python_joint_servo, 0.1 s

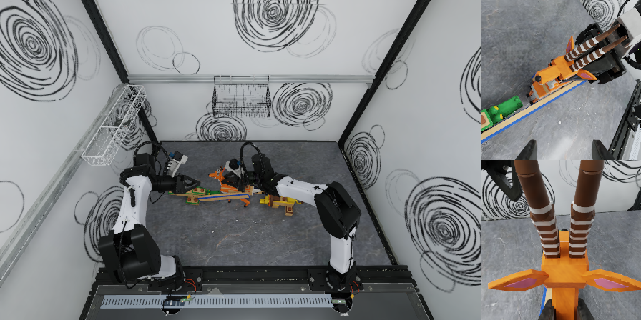R joints 39 114 76 15 -41 -15, 348 126 177, 12 95 -29, 99 -12 0, 16. L joints 16 82 71 -66 60 34, 295 237 237, 34 -81 -48, -58 -58 57, 42. Camera -126 65 886, 64 -1 -77, 0 -100 1
right.servo_j([0.675, 1.986, 1.330, 0.262, -0.717, -0.270])
right.gripper.move(0.016)
left.servo_j([0.274, 1.426, 1.234, -1.154, 1.044, 0.594])
left.gripper.move(0.042)

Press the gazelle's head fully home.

right.servo_j([0.671, 2.009, 1.321, 0.190, -0.714, -0.278])
right.gripper.move(0.002)
